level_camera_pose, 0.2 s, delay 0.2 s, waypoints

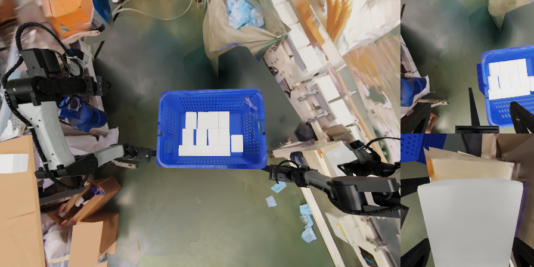R 640 794 -45, -2 99 13, 92 -4 39, 93. L -446 580 272, 7 89 46, 99 -2 -13, 94. Camera 1757, -6 99 12, 100 6 0
R660698239498599513592496539093 L388645318507589546599498487094

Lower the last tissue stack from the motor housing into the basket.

R660700239495599513592499539094
